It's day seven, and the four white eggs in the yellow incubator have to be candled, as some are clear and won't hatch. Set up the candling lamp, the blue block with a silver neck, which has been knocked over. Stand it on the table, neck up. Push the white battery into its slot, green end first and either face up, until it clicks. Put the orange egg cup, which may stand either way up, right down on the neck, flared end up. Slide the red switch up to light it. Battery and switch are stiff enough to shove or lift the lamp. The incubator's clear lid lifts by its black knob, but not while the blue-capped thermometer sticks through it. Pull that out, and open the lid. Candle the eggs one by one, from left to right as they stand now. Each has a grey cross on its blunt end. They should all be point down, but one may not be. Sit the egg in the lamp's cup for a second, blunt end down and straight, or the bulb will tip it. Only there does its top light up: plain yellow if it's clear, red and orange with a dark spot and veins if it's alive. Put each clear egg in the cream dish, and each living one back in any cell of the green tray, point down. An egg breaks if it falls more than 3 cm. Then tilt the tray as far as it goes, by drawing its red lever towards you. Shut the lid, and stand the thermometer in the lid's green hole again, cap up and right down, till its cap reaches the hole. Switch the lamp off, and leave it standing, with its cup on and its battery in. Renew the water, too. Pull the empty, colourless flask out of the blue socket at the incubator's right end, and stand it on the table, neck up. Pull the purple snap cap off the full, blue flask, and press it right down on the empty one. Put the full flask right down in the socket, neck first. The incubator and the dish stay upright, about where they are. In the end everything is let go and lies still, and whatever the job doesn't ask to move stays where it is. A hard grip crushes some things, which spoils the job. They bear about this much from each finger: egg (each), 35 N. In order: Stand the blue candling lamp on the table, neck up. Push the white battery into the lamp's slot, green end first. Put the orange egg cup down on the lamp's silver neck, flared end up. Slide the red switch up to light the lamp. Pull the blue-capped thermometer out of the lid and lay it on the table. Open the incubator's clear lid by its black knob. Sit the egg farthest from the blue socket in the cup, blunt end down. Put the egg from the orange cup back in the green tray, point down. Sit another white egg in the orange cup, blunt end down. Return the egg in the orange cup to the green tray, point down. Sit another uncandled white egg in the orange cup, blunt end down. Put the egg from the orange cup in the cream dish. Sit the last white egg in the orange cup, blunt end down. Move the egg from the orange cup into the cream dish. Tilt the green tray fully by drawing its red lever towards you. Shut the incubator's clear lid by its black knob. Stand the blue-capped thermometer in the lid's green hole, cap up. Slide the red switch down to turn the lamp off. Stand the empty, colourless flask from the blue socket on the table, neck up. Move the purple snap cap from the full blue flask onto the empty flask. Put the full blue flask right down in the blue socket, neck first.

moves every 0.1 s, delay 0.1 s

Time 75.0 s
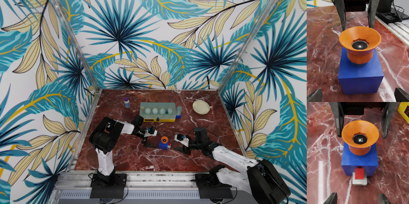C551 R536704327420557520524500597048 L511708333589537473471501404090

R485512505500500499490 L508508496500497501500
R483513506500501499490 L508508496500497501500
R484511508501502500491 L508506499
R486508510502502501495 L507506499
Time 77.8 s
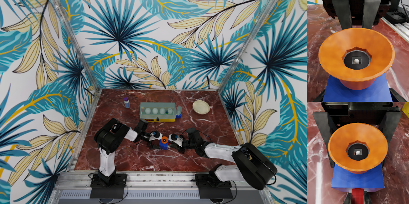C551 R528710329420557521524499597014 L518712330590537478476500403065

R501501499499500500494 L500499500500500500484
R500501499499500500494 L500499500500500500484
R500501499499500500494 L500499499500501500484
L500499499499501500492
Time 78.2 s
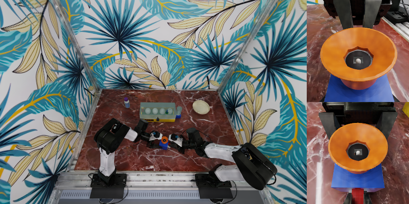C551 R528710329420557520524499597014 L518713330590538478476501403056

L500499499499501500492
L500499499499501500492
hold
hold
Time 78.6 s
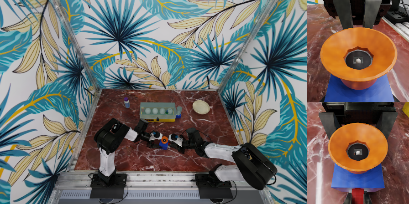C551 R528710329420557520524500597014 L518713330590538478476501403056

hold
hold
hold
R500497500 L499501500
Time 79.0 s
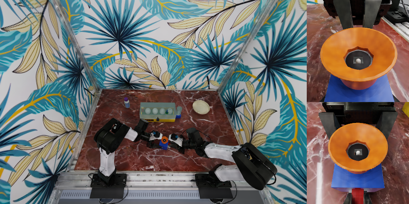C551 R528710329420557520525500597014 L518713330590538478476500403056

R499494499 L498502501
R498492499 L497503501
R498489500 L497505501
R498486501 L497506501
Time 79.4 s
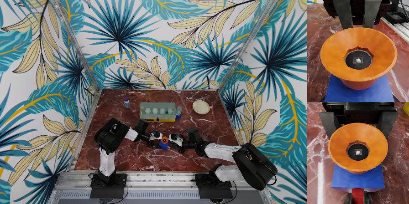C551 R528710328420557519525502597014 L518712330590538476475499403056

R497484502 L497508502
R496481503503499500490 L496509503
R495479504504499501490 L495511504503498501490
R495477505505499502490 L495511504503498501490
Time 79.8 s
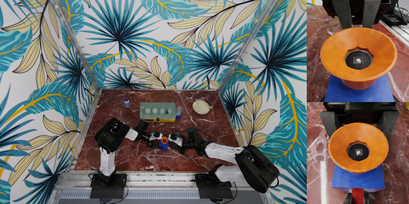C551 R528709328422560518526504597014 L519712329590535474473497404056

R494474506505499503490 L495512505504497502490
R493473506505498503490 L494513505504497502490
R492471507505498504490 L494513505504497503490
R492474507506498504490 L494514505504497503490
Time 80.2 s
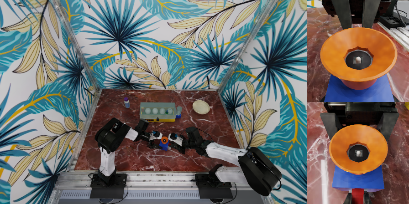C551 R528707328423561518526504597014 L519711329590534473473497404056

R493476506506498504490 L494513505504497503490
R493478506506498505490 L495511504504497503490
R493478506506498505490 L495511503504497503490
R495483505506498505490 L496509503504498503490
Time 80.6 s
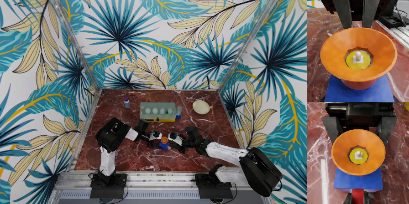C551 R528707328423562518526504597014 L519712329590533473473497404056

R496486505506498505490 L497507503504498503490
R496489505506498505490 L498505502504498503490
R497492505506498505490 L499504502504498503490
R498494505506498505490 L500503502503498503490
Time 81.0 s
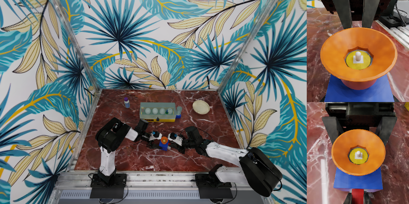C551 R528707328423561518526503597014 L518712329590534474473498404056

R499496504505498505490 L500501501503498503490
R500498504505499504490 L501500501503498503490
R500499504504499504490 L501499501503498503490
R499498504504499503490 L501500501503498503490
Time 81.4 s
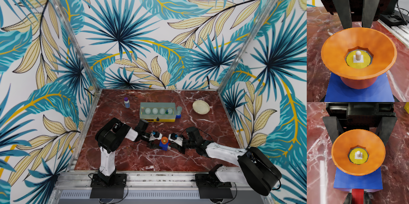C551 R528708328421559519524502597014 L519712329590535475473499404056

R499497504503500502490 L500500502502498502490
R499497503503500501490 L500499502502498502490
R499497503503500501490 L500499502502498502490
R499497503
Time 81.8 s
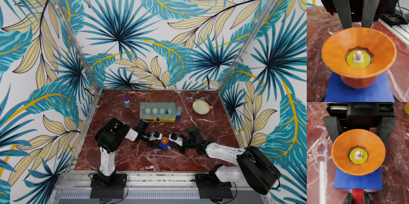C551 R528708328421558519524502597014 L519712329590536475474499403056

R499497503
R500497503 L500499502
R500497503 L500499501
R500497503 L501499501
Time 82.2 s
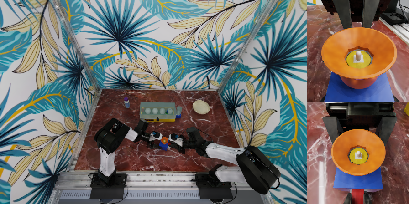C551 R528708328420558519523501597014 L518712329590537476475500403056

R500497503 L500499501
R500497503 L501499501
R500497503
R500497503
R500497503
R500497502
R500497502
R500497502
R500498502
R500498502
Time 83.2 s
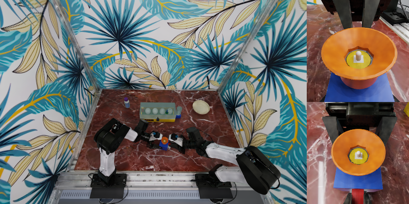C551 R528708328421558519523501597014 L518712329590537477475500403056

R499498502
R499498502
R499498502
R499498502
R499498502
R499498502
R499498502500500501521 L500499501500500500535
R499498502500500501521 L500499501500500500535
R499498500500500501516 L500498499500501499523
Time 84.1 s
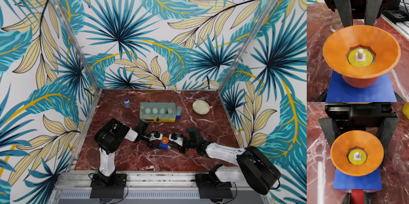C551 R528706330420556522525499597033 L518713331589540479477500403089

R499504496 L501496497499502497500
R501507493497498498500 L501496497499503497500
R501507494497498498500 L501496497499503497500
R512500492498499498500 L501496497500503497500
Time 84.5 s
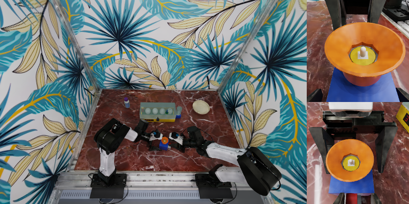C551 R528705330420555522526498597033 L518713330589539479477500403090

R522492491 L501497498500502498500
R530482499501500502500 L495496501
R531479505503500505500 L490495504
R525484504502499505500 L488495505
